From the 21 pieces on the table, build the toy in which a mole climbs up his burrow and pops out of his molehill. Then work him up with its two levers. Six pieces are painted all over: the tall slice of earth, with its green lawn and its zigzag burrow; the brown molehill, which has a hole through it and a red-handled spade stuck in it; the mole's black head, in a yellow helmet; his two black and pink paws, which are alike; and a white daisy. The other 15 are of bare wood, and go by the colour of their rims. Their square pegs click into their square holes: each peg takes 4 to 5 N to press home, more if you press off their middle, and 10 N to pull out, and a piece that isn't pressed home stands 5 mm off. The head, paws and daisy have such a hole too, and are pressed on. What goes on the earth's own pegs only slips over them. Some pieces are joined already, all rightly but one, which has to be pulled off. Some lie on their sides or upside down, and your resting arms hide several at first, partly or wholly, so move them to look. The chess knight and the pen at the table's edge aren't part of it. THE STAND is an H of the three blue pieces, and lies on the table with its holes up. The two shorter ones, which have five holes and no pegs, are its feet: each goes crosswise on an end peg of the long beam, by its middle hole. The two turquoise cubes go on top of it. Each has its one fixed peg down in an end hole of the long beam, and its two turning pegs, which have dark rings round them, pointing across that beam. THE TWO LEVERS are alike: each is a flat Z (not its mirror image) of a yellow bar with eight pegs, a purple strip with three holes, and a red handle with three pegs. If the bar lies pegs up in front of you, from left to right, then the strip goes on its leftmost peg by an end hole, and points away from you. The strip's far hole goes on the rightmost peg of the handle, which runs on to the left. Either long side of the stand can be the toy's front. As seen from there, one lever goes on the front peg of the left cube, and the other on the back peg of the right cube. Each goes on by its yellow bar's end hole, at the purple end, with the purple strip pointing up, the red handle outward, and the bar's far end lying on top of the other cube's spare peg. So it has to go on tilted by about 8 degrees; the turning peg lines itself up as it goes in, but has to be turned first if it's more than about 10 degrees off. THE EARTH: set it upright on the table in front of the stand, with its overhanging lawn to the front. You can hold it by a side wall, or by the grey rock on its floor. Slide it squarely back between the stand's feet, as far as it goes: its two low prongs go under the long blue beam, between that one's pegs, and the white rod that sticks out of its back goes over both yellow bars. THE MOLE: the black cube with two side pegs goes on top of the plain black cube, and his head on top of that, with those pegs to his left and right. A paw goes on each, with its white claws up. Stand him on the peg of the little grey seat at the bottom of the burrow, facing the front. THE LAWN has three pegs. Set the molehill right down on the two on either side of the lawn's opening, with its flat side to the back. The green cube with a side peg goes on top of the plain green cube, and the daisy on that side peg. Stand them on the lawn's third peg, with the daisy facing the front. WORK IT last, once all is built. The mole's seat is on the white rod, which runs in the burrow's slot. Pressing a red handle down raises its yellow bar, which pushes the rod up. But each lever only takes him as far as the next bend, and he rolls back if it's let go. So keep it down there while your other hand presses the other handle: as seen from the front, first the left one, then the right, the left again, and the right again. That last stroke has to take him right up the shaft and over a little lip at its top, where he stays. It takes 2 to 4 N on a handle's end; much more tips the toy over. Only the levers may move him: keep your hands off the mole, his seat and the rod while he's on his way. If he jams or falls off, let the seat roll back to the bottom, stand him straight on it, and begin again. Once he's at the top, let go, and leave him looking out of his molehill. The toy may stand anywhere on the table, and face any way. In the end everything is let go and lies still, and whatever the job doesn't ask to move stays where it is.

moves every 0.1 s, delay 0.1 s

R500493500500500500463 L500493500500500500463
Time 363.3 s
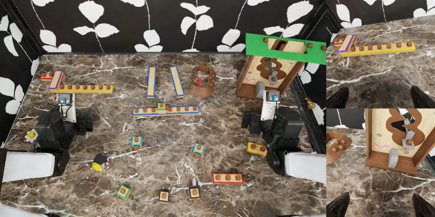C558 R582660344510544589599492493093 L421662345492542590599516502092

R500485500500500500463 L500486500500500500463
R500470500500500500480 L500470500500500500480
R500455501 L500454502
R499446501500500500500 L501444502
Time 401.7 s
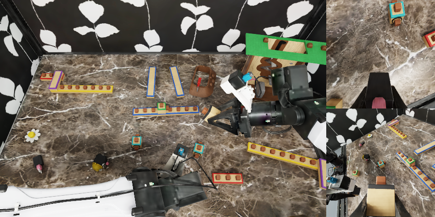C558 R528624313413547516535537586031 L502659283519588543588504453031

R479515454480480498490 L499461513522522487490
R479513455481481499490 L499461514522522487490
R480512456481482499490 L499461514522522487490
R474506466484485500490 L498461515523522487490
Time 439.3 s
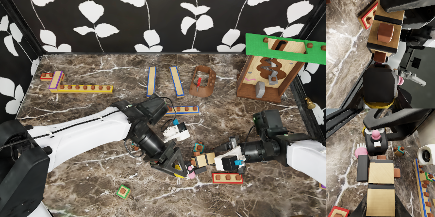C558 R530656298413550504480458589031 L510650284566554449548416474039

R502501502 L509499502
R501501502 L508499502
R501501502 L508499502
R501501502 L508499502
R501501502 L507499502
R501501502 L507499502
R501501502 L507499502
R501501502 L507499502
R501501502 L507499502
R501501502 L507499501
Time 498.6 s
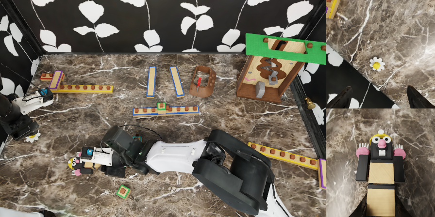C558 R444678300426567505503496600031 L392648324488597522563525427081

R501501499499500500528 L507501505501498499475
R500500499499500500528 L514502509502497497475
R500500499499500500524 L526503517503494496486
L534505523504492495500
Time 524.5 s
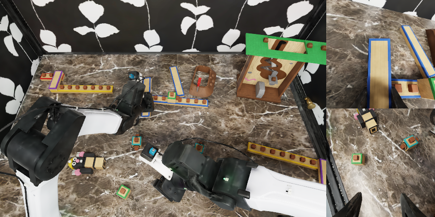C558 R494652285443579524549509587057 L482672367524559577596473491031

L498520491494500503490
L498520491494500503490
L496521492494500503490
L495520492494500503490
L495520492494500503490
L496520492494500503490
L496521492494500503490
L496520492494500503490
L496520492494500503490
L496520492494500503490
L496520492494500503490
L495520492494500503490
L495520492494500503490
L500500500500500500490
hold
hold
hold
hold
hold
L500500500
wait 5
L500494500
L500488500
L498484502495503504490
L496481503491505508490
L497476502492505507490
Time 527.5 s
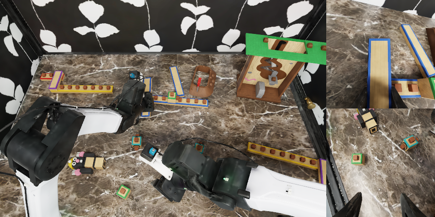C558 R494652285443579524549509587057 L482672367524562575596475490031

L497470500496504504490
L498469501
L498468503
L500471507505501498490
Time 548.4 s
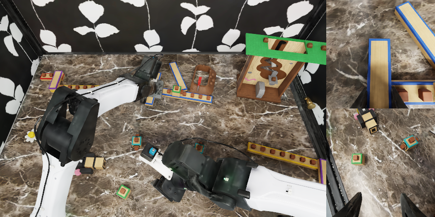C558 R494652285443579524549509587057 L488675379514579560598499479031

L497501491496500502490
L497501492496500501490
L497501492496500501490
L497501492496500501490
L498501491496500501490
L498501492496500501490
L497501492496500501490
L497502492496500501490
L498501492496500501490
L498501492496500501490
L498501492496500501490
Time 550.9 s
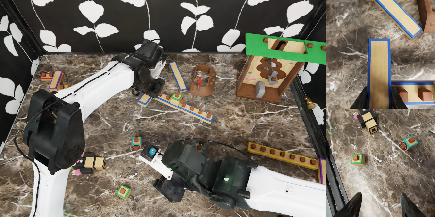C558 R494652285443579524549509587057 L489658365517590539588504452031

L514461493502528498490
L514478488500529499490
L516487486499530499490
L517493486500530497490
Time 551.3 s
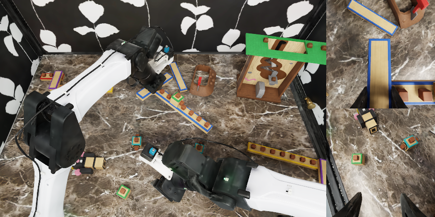C558 R494652285443579524549509587057 L492651361526592531572503431031

L519494486501530496490
L521496485503530494490
L523498484503531493490
L525503482503531491490
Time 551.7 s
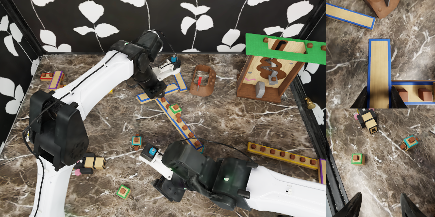C558 R494652285443579524549509587057 L495655356532593519551500414031

L525507481503531491490
L526509479503531489490
L529508480504531488490
L530504480505531486490
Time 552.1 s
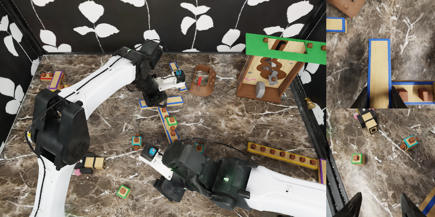C558 R494652285443579524549509587057 L498661349538592506526495404031

L530501481505531485490
L529496481505530484490
L527493482505529483490
L524491483505526483490
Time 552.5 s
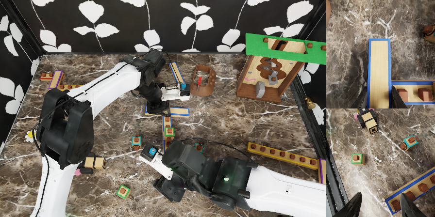C558 R494652285443579524549509587057 L503666343546589494499494400031

L522490483505524484490
L518494488504517487490
L516497492503512489490
L513498495502507491490
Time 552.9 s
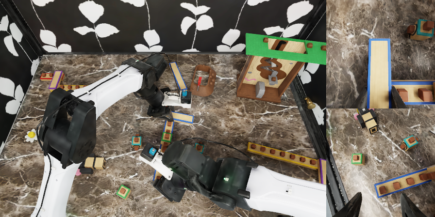C558 R494652285443579524549509587057 L507667339551585486480496402031

L512498497502505492490
L511497498502504492490
L511494499502503492490
L511494499502502493490
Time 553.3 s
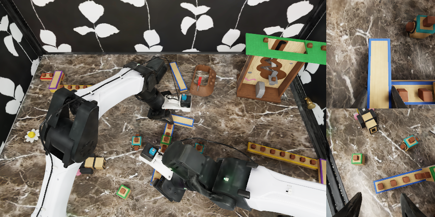C558 R494652285443579524549509587057 L507670338552584485476497403031

L511495499502502493490
L511493499502502493490
L511492499501502493490
L511490499501502493490
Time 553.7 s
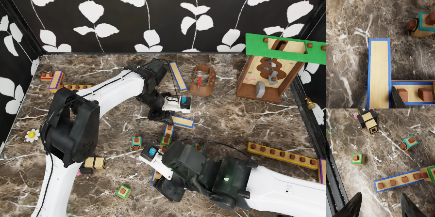C558 R494652285443579524549509587057 L507672338552584485476497403031

L510489499501502493490
L510487499502502494490
L510487499502502494490
L510487499502502494490
L510487499502502494490
L510487500502502494490
L509488499501502494490
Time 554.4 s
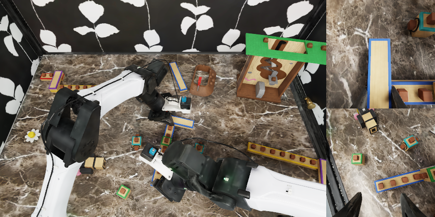C558 R494652285443579524549509587057 L508672338553584485476497403031

L507489500501501495490
L505489500501501496490
L505490501502501496490
L504490501502501497490
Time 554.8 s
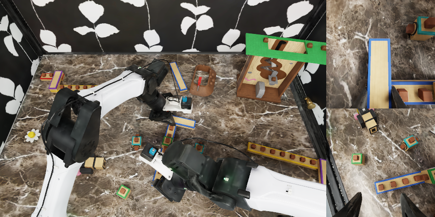C558 R494652285443579524549509587057 L509672338554582484475498403031

L504490501502500497490
L504490500501500497490
L504490500501500497490
L503490500501501497490
L503490500501501497490
L504490500501500497490
L504490501501500497490
L504490501501500497490
L503495500
L503499500
L503501500
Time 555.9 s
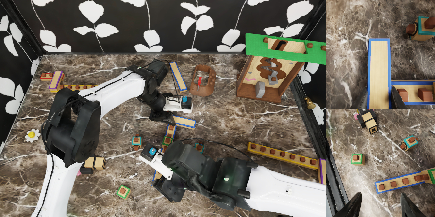C558 R494652285443579524549509587057 L509672338555582484475498403031

L504502501
L504503502
L504505501500501498490
L503505500
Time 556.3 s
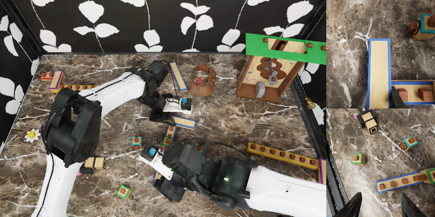C558 R494652285443579524549509587057 L509674338555582485475499403031

L502505499
L503503500
L503503500
L502503500
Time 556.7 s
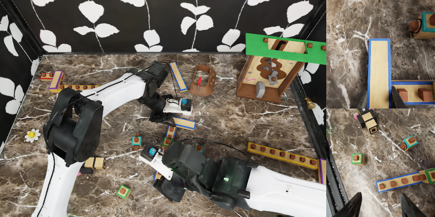C558 R494652285443579524549509587057 L509675338555582485474499403031

L502503500
L502503500
L502503500
L501503499
L501503500
L501503500
L501503500
L501503500
L501503500
L501503500
L501503499
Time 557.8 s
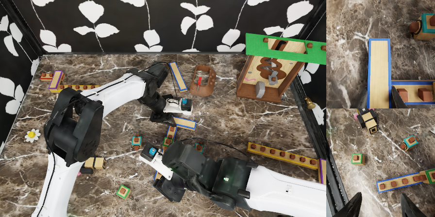C558 R494652285443579524549509587057 L510675338556581484474499403031

L500503499
L500503499
L500501500500500501514
L500500500500500501510
L500500500500500501509
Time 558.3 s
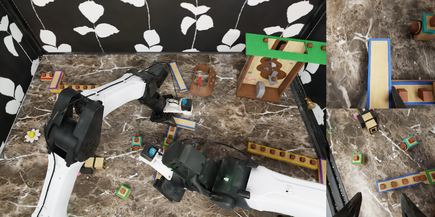C558 R494652285443579524549509587057 L510675339557581484474500403036

hold
L499491501
L499483500
L496469500500498501500
L492456500
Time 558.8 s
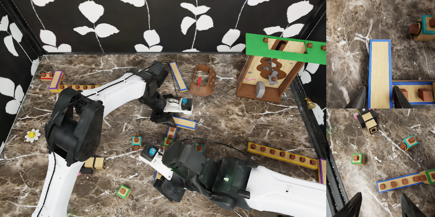C558 R494652285443579524549509587057 L510674338557581484474499403041

L493459501
L479461501502493501500
L466464501502489501500
L460467501503488501500
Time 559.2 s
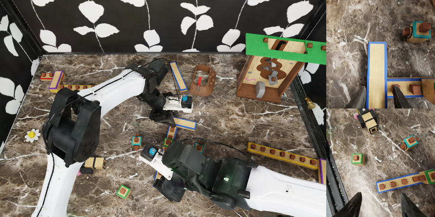C558 R494652285443579524549509587057 L508670336555581481475495403041

L455471507504485501500
L454476509504485502500
L457480507504486503500
R501500507500502500500 L456480508505485503500
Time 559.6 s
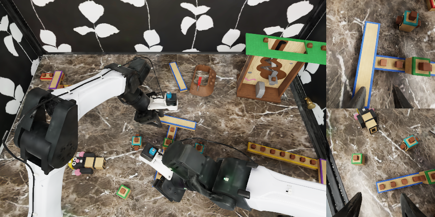C558 R494652285443579524549509587057 L495666335556582485487491401041

R502499513501503500500 L453480507505485503500
R502499517501504500500 L456480507505485503500
R503498526501505500500 L454480508505485504500
R502497534501506500500 L453482507505485504500
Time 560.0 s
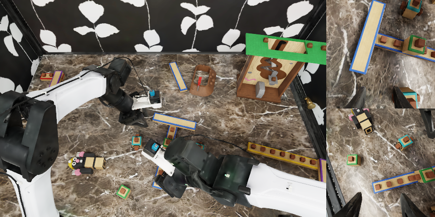C558 R495652288445579527553508585057 L482664334555583491501489401041

R501495536501507500500 L455484505505486504500
R500494538501507500500 L455484505504486505500
R501495539501507500500 L457484504504487505500
R503496543501507500500 L457484503504487505500
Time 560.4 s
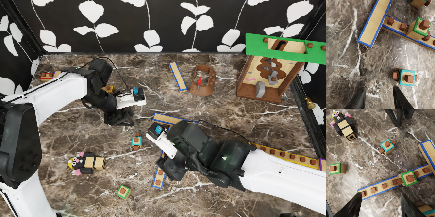C558 R497652300448579533561507579057 L470663335554584498514488402041

R504498544500508500500 L463486502504489504500
R504498544500507500500 L471486502504491504500
R503498543500507500500 L478487502504493504500
R503498543501507499500 L484488501504495504500
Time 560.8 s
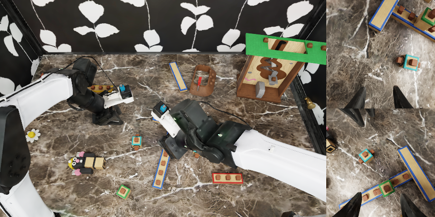C558 R500651315453579539570506572057 L461662336553585503523489403041

R503499543500508499500 L487488501504496503500
R504501543500508499500 L489488501504497503500
R506503544500509499500 L490488501504497503500
R507504544500509498500 L490488501504497503500
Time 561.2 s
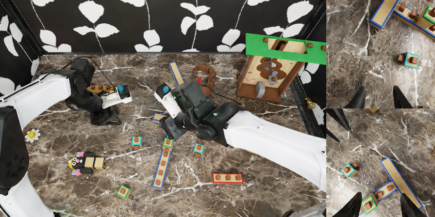C558 R501650329456578544576506565057 L460662335552585503525489404041

R507504544500510498500 L490488501504497503500
R507504545500510498500 L490488502504497503500
R509505545499511498500 L490488502504497503500
R510507544499511498500 L492489502504497502500
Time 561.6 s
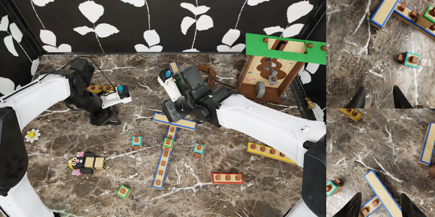C558 R503651343461578549582505557057 L459661335552586504525490404041

R510508544499512498500 L493492501502498502500
R511509544499512498500 L494494501502498502500
R510510544499512498500 L494493501502498502500
R511511544498512498500 L494493501502498502500
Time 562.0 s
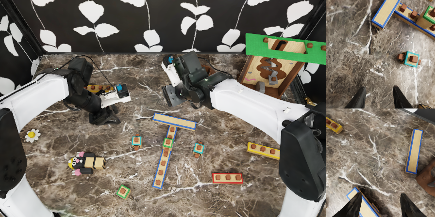C558 R505651358467578554587504548057 L459661336551586505526491404041

R511512544498512498500 L494493501502498502500
R512512543498512498500 L494493501502498502500
R513514542498512497500 L494493501502498502500
R513515542498513497500 L495494501
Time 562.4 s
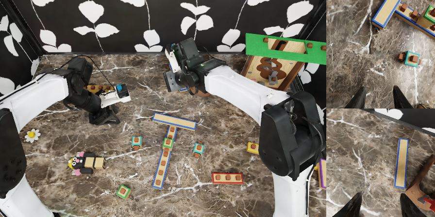C558 R507653373473577558592503539057 L459660336551586506526491404041

R511515535497511497500 L496496500
R511516530497510498500 L498499499
R511517524496509497500
R511516522497508498500
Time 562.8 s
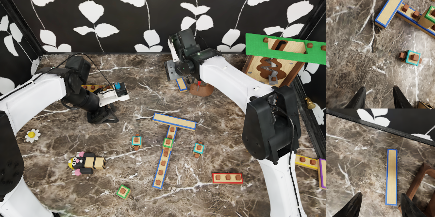C558 R509654385479577561595502530057 L458659336550586508528493404041

R509515514497507498500
R508519508496505498500
R506520506497504498500
R505520507498504498500
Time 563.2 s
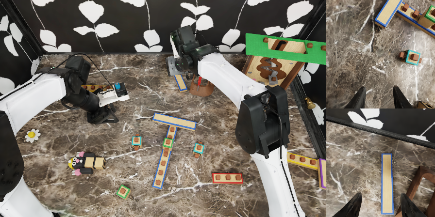C558 R510656390482577561597502525057 L457659336550586508528493404041

R505521507498504498500
R505518508498503498500
R504516508499503499500
R504516507499503499500
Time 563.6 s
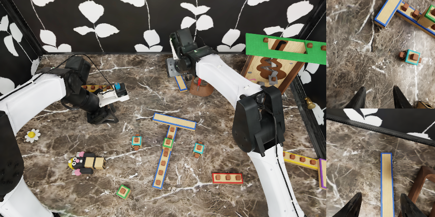C558 R510659392483578560597502524057 L457659336550586508528493404041

R504517505499502499500
R503515505
R503512504
R503510505
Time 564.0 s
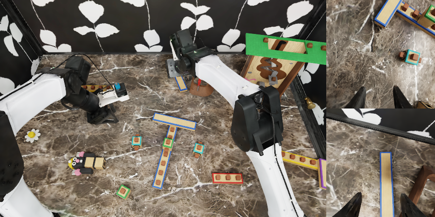C558 R511661392484579560597502524057 L457659336550586508528493404041

R503510504
R503510504
R503510504
R503511504
R503511504
R503510504
R503511504
R503511504
R503511504
R503511504
R504517506499503499500
R505523508499503499500
R505527510500503500500
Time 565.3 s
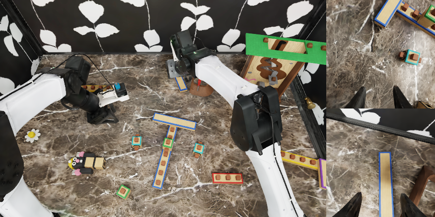C558 R511664393485579560597501523057 L457659336550586508528493404041

R505525511501503501500
R503517510502503501500
R502517508
R500517506
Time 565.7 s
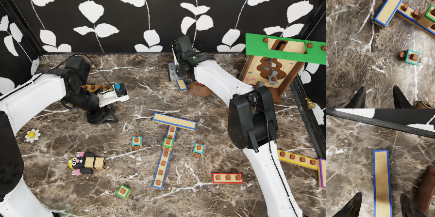C558 R513670395486579560598502521057 L457659336550586508528493404041

R500517505
R500514504
R500511504
R500508505
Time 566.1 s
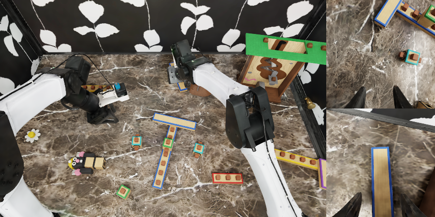C558 R513675396486579560598501520057 L457659336550586508528493404041

R500508505
R500507505
R500505504
R500504505
